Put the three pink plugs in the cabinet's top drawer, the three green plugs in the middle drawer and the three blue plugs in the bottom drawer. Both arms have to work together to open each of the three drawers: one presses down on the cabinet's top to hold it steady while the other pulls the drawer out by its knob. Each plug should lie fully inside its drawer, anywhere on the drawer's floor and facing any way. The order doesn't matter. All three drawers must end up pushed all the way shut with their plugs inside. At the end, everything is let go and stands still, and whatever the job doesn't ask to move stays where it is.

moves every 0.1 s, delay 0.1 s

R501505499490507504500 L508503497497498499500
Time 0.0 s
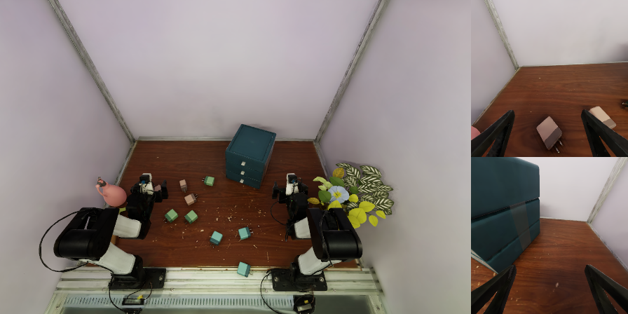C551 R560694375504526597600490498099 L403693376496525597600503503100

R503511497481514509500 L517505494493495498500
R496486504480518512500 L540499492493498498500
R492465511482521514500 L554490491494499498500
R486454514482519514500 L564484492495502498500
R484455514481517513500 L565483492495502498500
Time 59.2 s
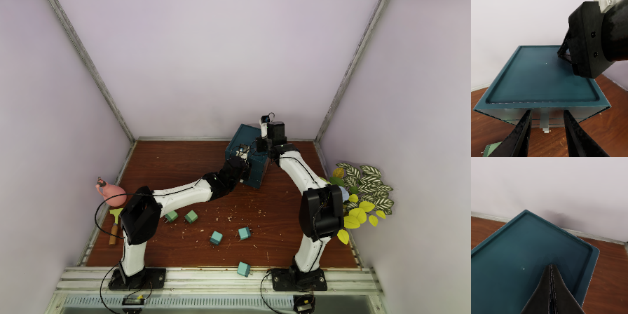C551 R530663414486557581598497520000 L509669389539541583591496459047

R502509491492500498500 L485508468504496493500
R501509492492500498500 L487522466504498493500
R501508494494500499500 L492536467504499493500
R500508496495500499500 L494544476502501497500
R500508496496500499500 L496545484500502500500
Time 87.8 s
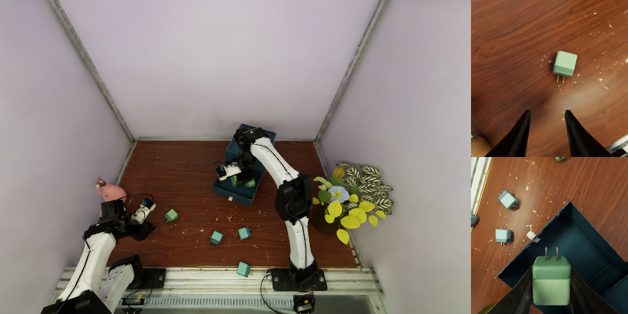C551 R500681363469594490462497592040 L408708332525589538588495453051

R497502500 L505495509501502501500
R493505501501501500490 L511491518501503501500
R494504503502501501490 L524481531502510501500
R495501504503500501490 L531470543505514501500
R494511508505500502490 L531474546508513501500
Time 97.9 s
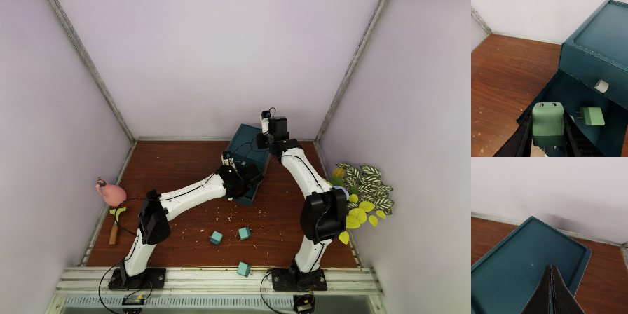C551 R529655412484557580598497521000 L490675372480566572596498529040

L503517521501493498490
L491506512500497499490
L493495511502497497490
L497489509503498496490
L500485507504499496490
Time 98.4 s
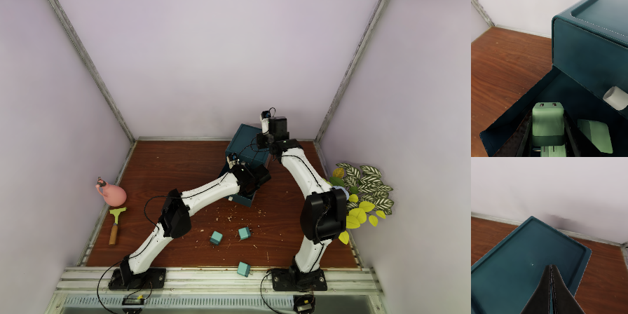C551 R529655412484557580598497521000 L492684377473566570593500536040

L500484506504499496490
L499484506504499497490
L499485506504499497490
L499485506504499497490
L499486505503499498490
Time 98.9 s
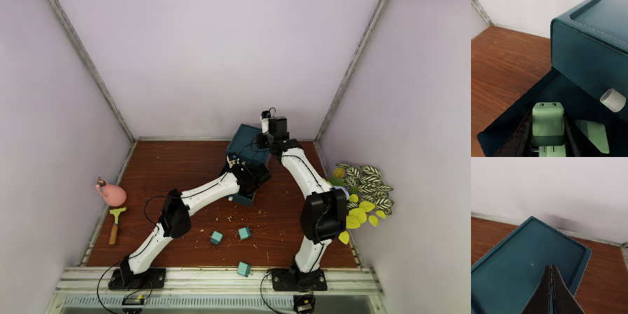C551 R529655412484557580598497521000 L493684378474566570593498537040

L499488503
L499491501
L497498499
L497501498
L497501498
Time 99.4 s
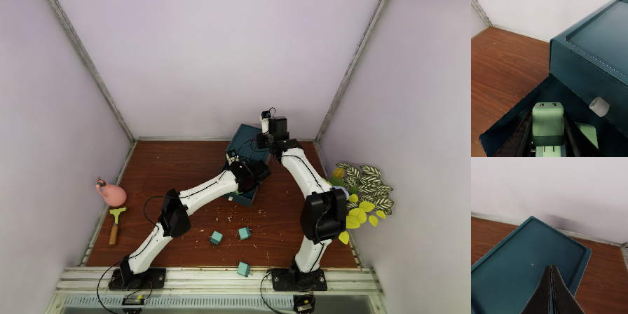C551 R529655412484557580598497521000 L493680379476565572593494537040

L498502498
L498502498
L499502499
hold
hold
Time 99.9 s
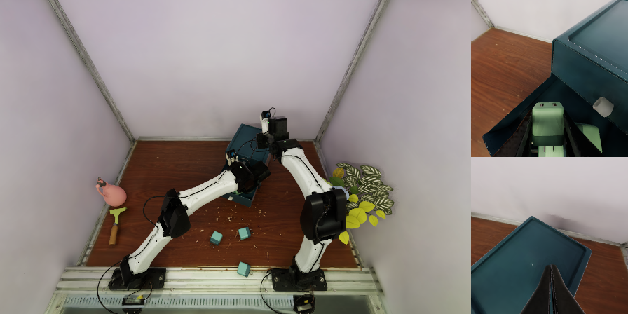C551 R529655412484557580598497521000 L492680379474565571593495537040

hold
L504500501501496490490
L508499502502493481490
L509498502502491478490
L509497502502492477490
L508499502501495484490
L508502501500499491490
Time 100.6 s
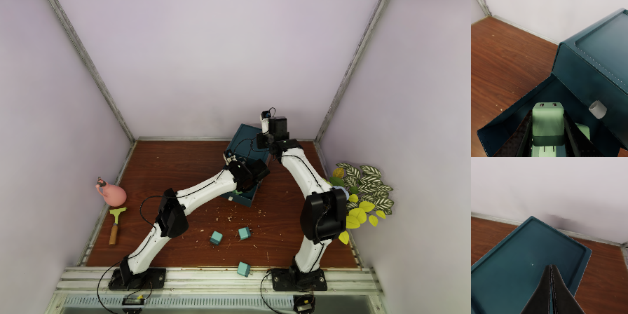C551 R529655412484557580598497521000 L493680378478566572589483543040

L510516506494503490490
L510531510489506488490
L505543513485506487490
L503546516484505487490
L504538513487504489490
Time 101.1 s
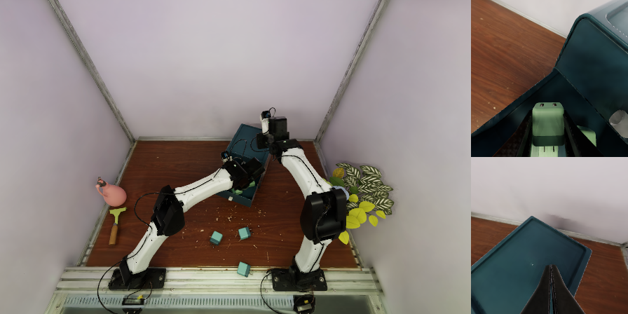C551 R529655412484557580598497521000 L491688381484574565588480544040

L506530508490503492490
L508519502494502495490
L507513498497501497490
L507512498498501498490
L506512498
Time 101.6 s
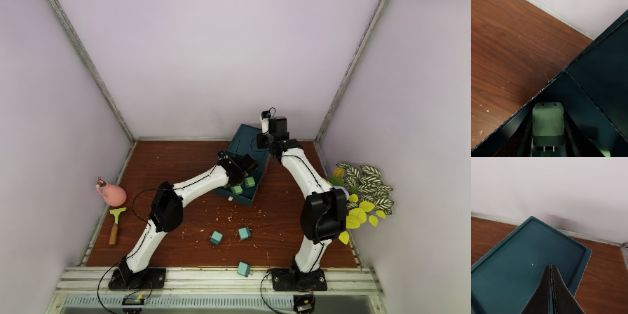C551 R529655412484557580598497521000 L489694384488579560587479545040

L505509499499500498514
L504507499499500499511
L502492495504497502510
L501477491509495505500
L502467489512495508500
